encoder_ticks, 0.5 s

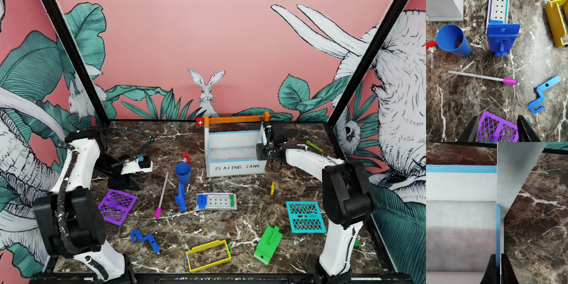R joints 17 111 77 -18 7 10, 479 -177 100, 61 6 -79, 9 -100 0, 4. L joints 15 93 80 -82 29 101, 279 290 183, 4 -50 -87, -100 -8 0, 41. Camera -136 48 887, 64 -1 -76, 0 -100 1
2246,3309,2920,1842,2133,2159,4,2217,3104,2963,1112,2383,3200,41

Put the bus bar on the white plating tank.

2242,3300,2913,1840,2129,2145,0,2217,3104,2963,1112,2383,3200,41
